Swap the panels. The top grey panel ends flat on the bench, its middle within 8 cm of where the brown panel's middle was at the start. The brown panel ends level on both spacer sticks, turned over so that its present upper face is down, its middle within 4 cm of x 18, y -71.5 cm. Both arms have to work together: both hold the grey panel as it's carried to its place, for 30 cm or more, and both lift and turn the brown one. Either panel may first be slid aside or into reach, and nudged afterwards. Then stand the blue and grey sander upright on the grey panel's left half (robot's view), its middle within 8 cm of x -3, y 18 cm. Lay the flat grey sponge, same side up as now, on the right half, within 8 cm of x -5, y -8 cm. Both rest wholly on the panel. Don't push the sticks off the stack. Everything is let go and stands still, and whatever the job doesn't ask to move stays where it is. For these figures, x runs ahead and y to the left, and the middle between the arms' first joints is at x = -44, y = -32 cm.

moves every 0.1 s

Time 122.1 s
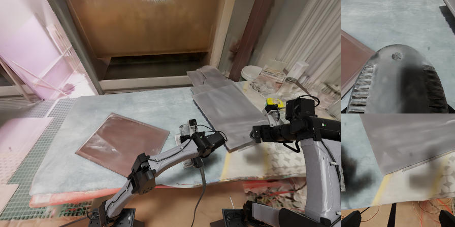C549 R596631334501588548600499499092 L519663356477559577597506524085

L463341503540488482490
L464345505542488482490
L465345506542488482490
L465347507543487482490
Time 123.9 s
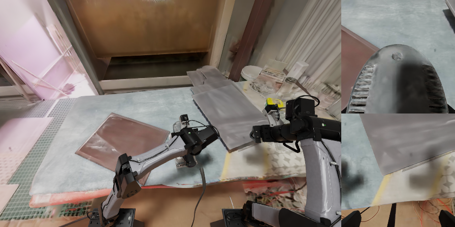C549 R596631334501588548600499499092 L508650352480562576597504522085

L430352500540491479490
L433359502538491479490
L434365503538492478490
L435367503538493477490
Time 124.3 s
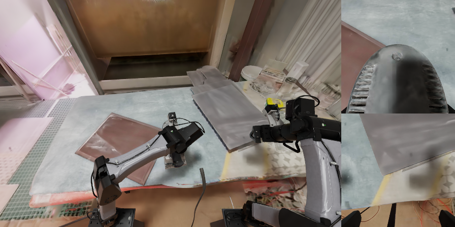C549 R596631334501588548600499499092 L494647350482565573598505520085

L433368503538494477490
L431368503538494477490
L430370504539494478490
L430373504539493479490
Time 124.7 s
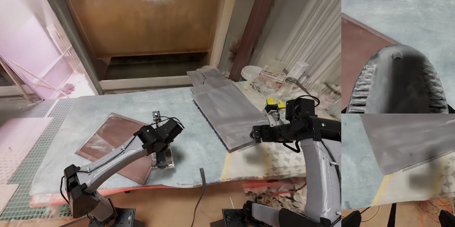C549 R596631334501588548600499499092 L477644348485570569598504517085

L431377504540494480490
L433381505540495481490
L435384504540496483490
L437385505541497485490
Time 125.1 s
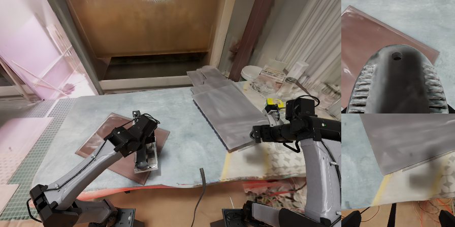C549 R596631334501588548600499499092 L456642345486574566598503518085

L439385505542499487490
L440386505543500490490
L441386507544502494490
L442386508545504498490
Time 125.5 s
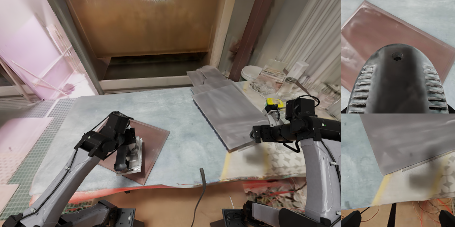C549 R596631334501588548600499499092 L435641342486577562598502519085

L442388510545505503490
L443388511545507508490
L445388514545510512490
L446388517545512516490
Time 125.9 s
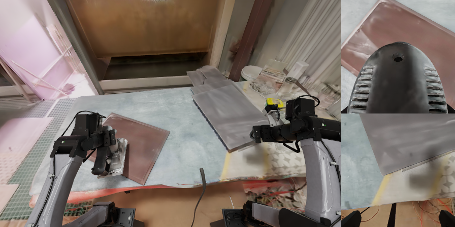C549 R596631334501588548600499499092 L413641339486580558598502521084

L447388520544514520490
L448388523544515523490
L448389528542516526490
L446389534541516527490
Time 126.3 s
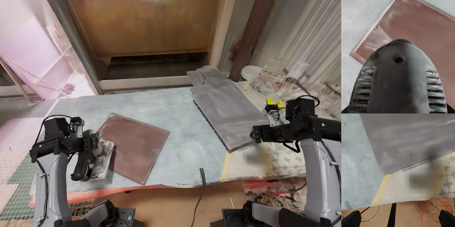C549 R596631334501588548600499499092 L394644335487583555598502521084

L444386538541517529490
L441378540542517532490
L440372540543517535490
L438371540543517536490
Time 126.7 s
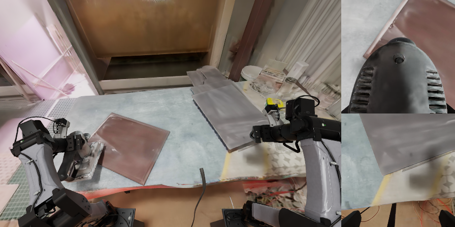C549 R596631334501588548600499499092 L375646336489584554598500520084

L438374539541516536490
L438377538540516536490
L439377538538516537490
L440376537538516537490
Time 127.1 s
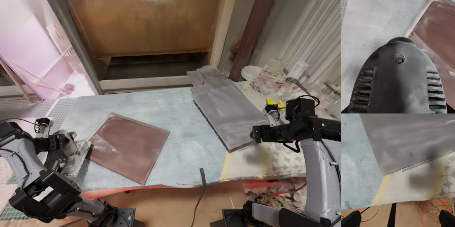C549 R596631334501588548600499499092 L354647338489582556598500519084

L441373537538517538490
L443371536537519537490
L447372537537521537490
L452374537536522536490
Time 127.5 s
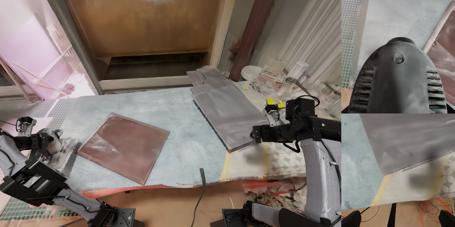C549 R596631334501588548600499499092 L331648342488579560598502517084

L463384535536523536490
L473392533536524534490
L486397531535523532490
L490397533534522531490
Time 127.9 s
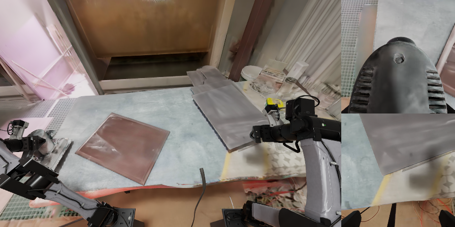C549 R596631334501588548600499499092 L317656344492577563599502511084

L496389536534520533490
L498379537535518534490
L501371537536517535490
L501373536535516534490
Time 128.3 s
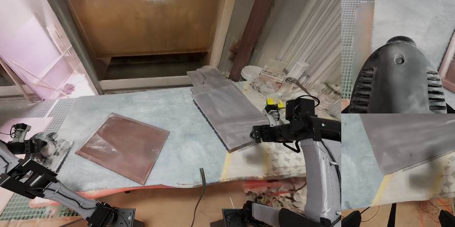C549 R596631334501588548600499499092 L314662344494578562600500509084

L500378535533515532490
L500385534532514531490
L498396532529513527490
L497408530526511524490
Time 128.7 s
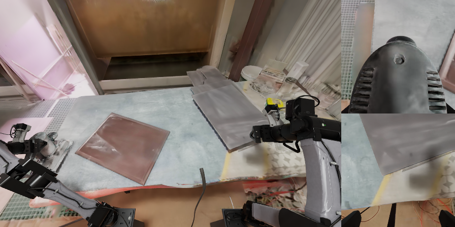C549 R596631334501588548600499499092 L314662344494578563600500509084

L496423528522510521490
L496437525518508517490
L496450522514507513490
L496463518511505510490
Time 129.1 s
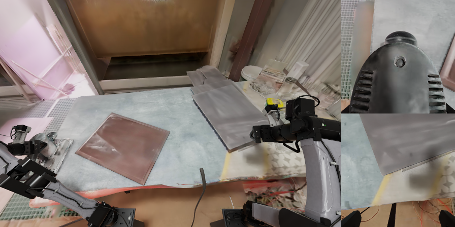C549 R596631334501588548600499499092 L313665344495578562600499509084

L498469515508504508490
L501476513506503506490
L501476513506503506514
L501475513506503506509
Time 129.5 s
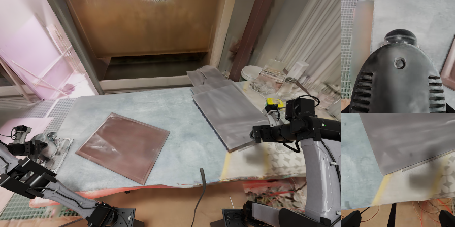C549 R596631334501588548600499499092 L313665344496578562600499508088

L501475513506503506508
L501476512506503506500
L502477512506503505500
L502478512506503505500
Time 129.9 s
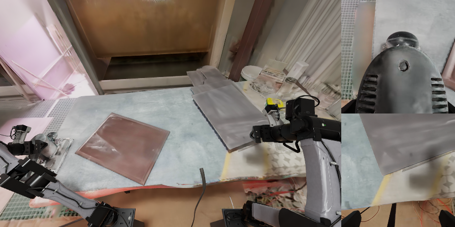C549 R596631334501588548600499499092 L312665344495578562600500508092

L503478512506503504500
L503478512506503504500
L504465509509503505500
L506452506512503505500
L511443501512503505500
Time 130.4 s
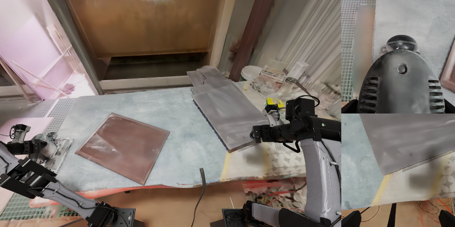C549 R596631334501588548600499499092 L312663345495576565600500508092

L518437496512503504500
L527434488509503503500
L534430485507503503500
L543431485504503503500
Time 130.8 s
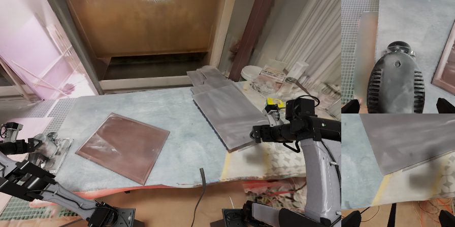C549 R596631334501588548600499499092 L315652341493573568600501509092

L549434486502504502500
L541450490502504502500
L530465495502504501500
L520478498502503501500
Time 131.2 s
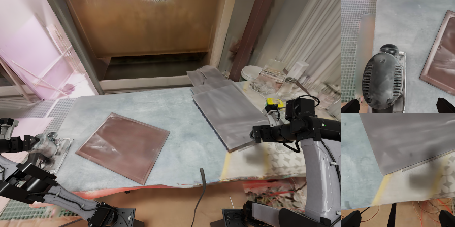C549 R596631334501588548600499499092 L322641338493573568600502508092

L515484500502503500500
L514483501503503501500
L513483501503503501500
L513483501503503501500
L513483501503503501500
L513483501503503501500
L512483501503503502500
L512483501503503502500
L512483501503503502500
L513483501503503501500
L513483501503503501500
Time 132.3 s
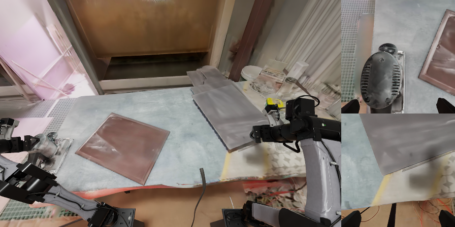C549 R596631334501588548600499499092 L323641337494573568600502507092

L512483501503503501500
L511483502503503502500
L511482502503503502500
L510482502503502502500
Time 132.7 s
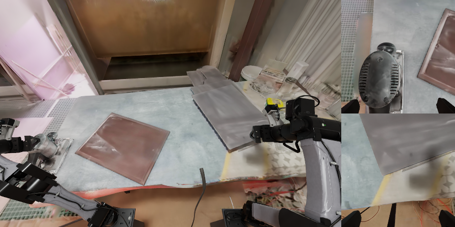C549 R596631334501588548600499499092 L324641337495574567600501507092

L510482502503502502500
L509482502504502503500
L509482502504502503500
L509482502503502502500
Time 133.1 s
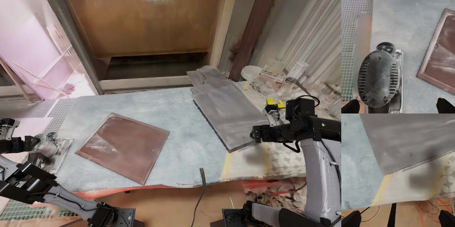C549 R596631334501588548600499499092 L324641337495574567600501507092

L509482502503502502500
L509483502503502502500
L508485503503502502500
L508485503503502502500
L508486503503502502500
L522486510505505501500
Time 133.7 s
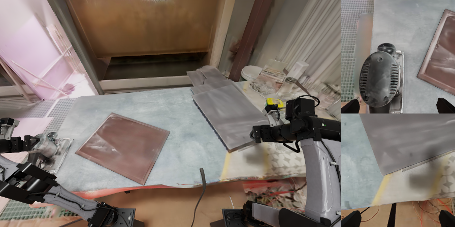C549 R596631334501588548600499499092 L324641337495574567600501507092

L536486517506507500500
L545484524508509501500
L546479532510511504500
L545478535512511504500
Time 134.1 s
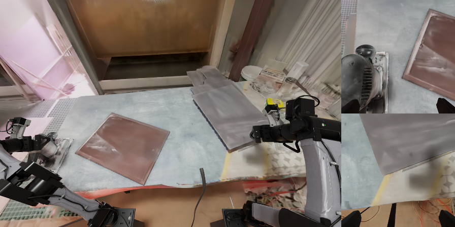C549 R596631334501588548600499499092 L337642340503573568600497500092

L542482534512510503500
L540486534511509501500
L540487534510509501500
L540487535510509501500
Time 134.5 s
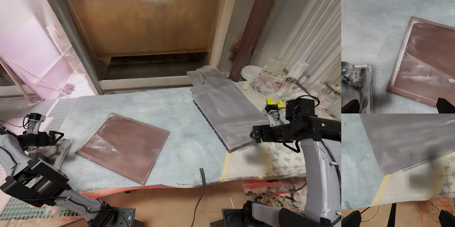C549 R596631334501588548600499499092 L350643348510570571599495491092

L540489535510509500500
L539490535510509499500
L538491536510509499500
L536494537509508498500
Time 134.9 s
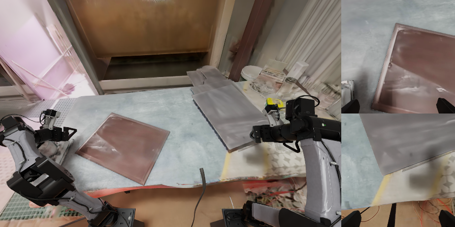C549 R596631334501588548600499499092 L361646357519567572598491482092

L535495538509508498500
L534495538509508498500
L528498540508507497500
L523502543507506496500
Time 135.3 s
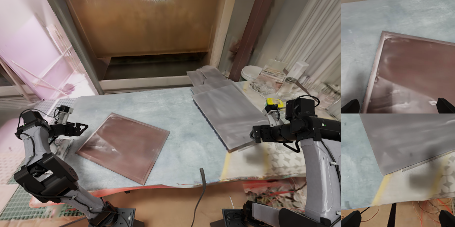C549 R596631334501588548600499499092 L371649367526564572596489474092

L518508545505506495500
L510520546503505494500
L503523546502503494500
L500512538504502497500
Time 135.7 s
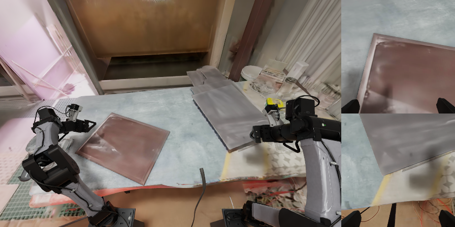C549 R596631334501588548600499499092 L375659377533564569594482472092

L498510536504502498500
L497512536503502499500
L497511532503502499500
L497519531501502499500
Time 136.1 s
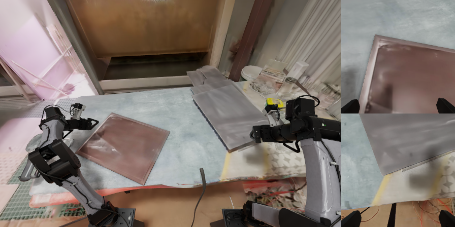C549 R596631334501588548600499499092 L373665385535564568594479471092

L495523530500501499500
L495517528
L493521527500501500500
L492520525500500501500
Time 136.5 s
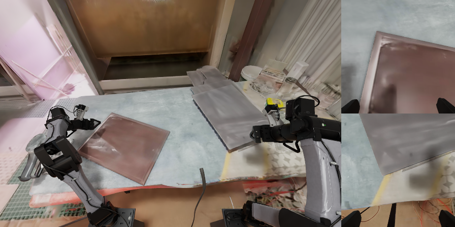C549 R596631334501588548600499499092 L371673390537565566593477472092

L491520526500500501500
L496515518
L497512517499500501500
L497509516
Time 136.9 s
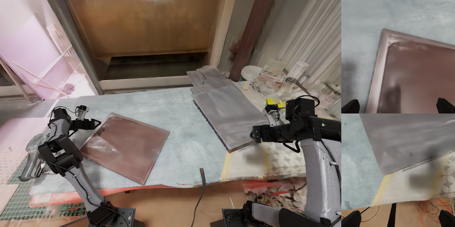C549 R596631334501588548600499499092 L368679394536566566593476473092

L496509516
L499512513498500500500
L500513512
L500511511
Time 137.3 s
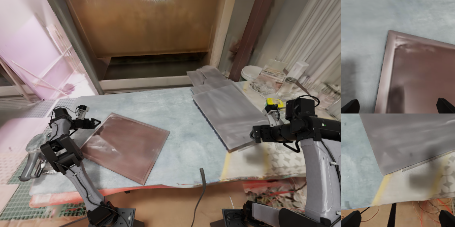C549 R596631334501588548600499499092 L365681397535567566594477473092

L502510509
L502510509497500499500
L502510508497500499500
L503508507
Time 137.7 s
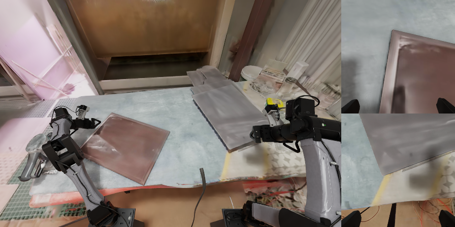C549 R596631334501588548600499499092 L364683398535567566594478474092

L506507505
L506505505
L506504505
L506505505
L506505505
L506505505
L506505505
L506505505
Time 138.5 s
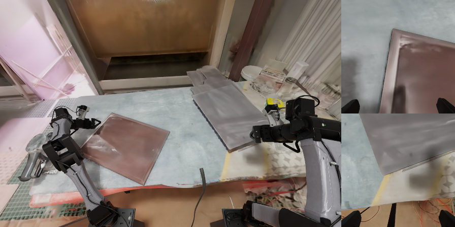C549 R596631334501588548600499499092 L364684398535568565594477474092

L506504505
L505502503
L502500501
hold
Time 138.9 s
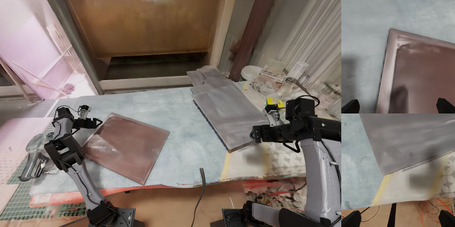C549 R596631334501588548600499499092 L366685399536568564593476474092

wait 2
L499508500
L500517500
L500526499
L501533499
L499533500
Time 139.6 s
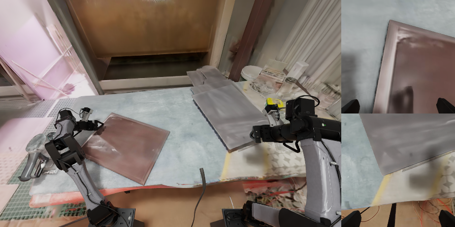C549 R596631334501588548600499499092 L367691398537569562593474474092

L499532502
L503528500502499502500
L507526498501499501500
L513518496500499501500
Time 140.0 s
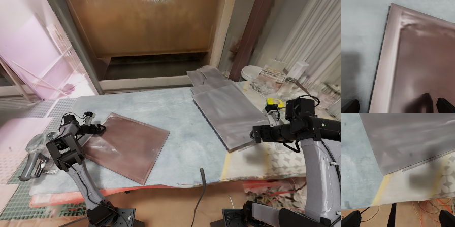C549 R596631334501588548600499499092 L367699397536569563593474475092

L519512495499500500500
L527513490496501496500
L533513489493503492500
L538514486491504489500
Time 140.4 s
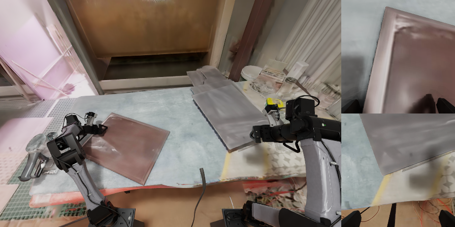C549 R596631334501588548600499499092 L370699398536567565593476473092

L542516483490505487500
L537516482490504487500
L535516481490504487500
L535516481490504487500
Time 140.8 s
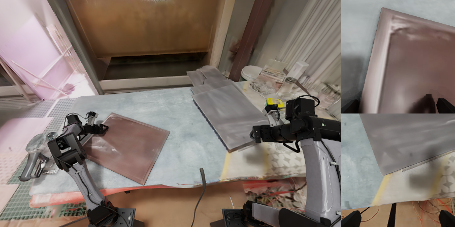C549 R596631334501588548600499499092 L371699398536567564593476473092

L535516481490504487500
L535516481490504487500
L535516481490504487500
L535516481490504487500
L535516481490504487500
L544516479490505487500
L553516476490505487500
L564516472489506487500
L574515469488507486500
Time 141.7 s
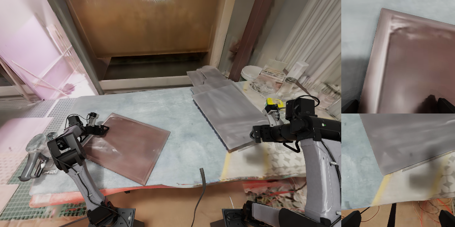C549 R596631334501588548600499499092 L373700397534567566594480472093

L570515471487507484500
L573514471487507483500
L574514471487507484500
L566514471488507484500
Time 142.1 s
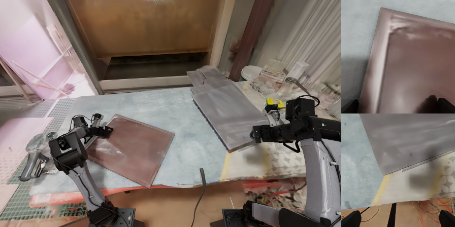C549 R596631334501588548600499499092 L382700394534568565594481471093

L571514469487508483500
L574514468488508483500
L568514469488507484500
L571514467487508483500
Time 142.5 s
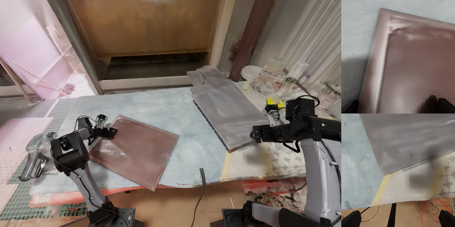C549 R596631334501588548600499499092 L389700392535568564593481469093

L572514467487508483500
L563514468487508484500
L557514469487507484500
L549514471487507484500
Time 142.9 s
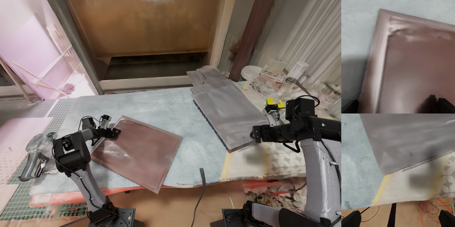C549 R596631334501588548600499499092 L395700391537568564593480468093

L535512476490504488500
L524510481492502492500
L513504487494500494500
L503498493497499497500
L497489497497500497500
L491480500498500497500
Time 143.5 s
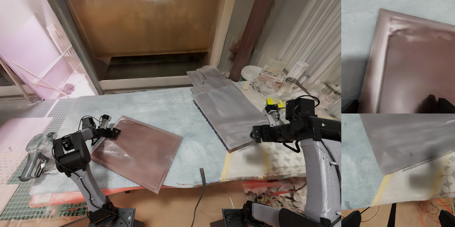C549 R596631334501588548600499499092 L395699391537569563593479468093

L488469494499500497500
L489464485500501497500
L491469480500501497500
L490456479
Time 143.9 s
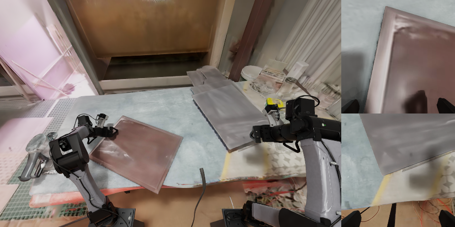C549 R596631334501588548600499499092 L392696388538571559592474472093

L490441481505502501500
L492440486507503502500
R485502499503494499500 L496449483506500502491
R470504499505489499500 L503464479504498502491
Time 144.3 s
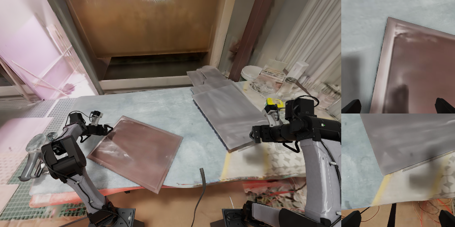C549 R594632334500588548600499502092 L389684385537571560593475472086

R465505498506487499500 L506475477502497502500
R463502499509486498494 L506481474500494502492
R463501501511487498494 L503484474499492503492
R467502502510488498500 L502485477499491503500
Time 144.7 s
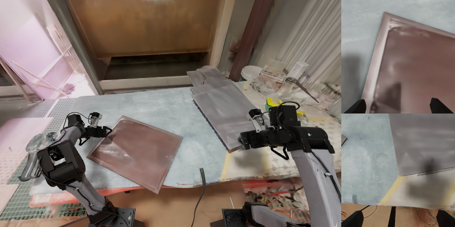C549 R580634332491586551598498521087 L391681378534572560594475477077

R467502502511488498500 L501484478500491504492
R466502503512488498500 L501484478501490504492
R470502502511490498500 L500485481501491504500
R469501502513489498493 L500484482502491505492
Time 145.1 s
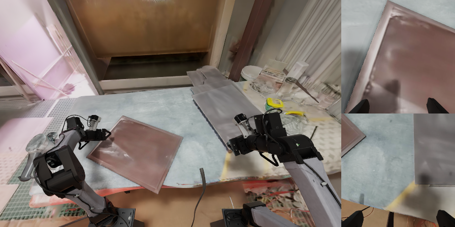C549 R568637331484582555593494537085 L392680371528575559596475486067

R468502503514489498493 L499484482502490506492
R471502503512490498500 L500487483502491506500
R469501503513490498500 L500486484503491506493
R466501503515490498500 L501486484503491506493
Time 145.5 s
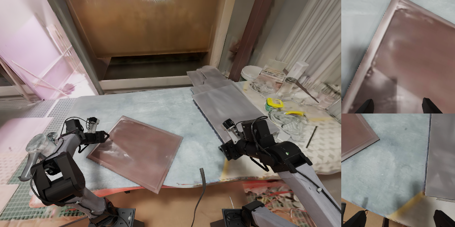C549 R557640329477578558586488550080 L393679365522578559597477495057

R469502502514491499500 L501488485503492505500
R469501502515491499492 L501487485503491506494
R467500503516491499492 L501488484503490506494
R469500502515491499500 L502489485503491506500
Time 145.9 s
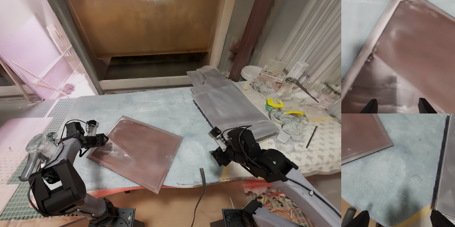C549 R545645327470574561576480562073 L394678359515580558598479504049

R468501499516490499500 L501488484503491506493
R468501499518490498500 L500489483502490506493
R472499498516491499500 L500491485502491505500
R471499497517491498492 L501492483502490505494
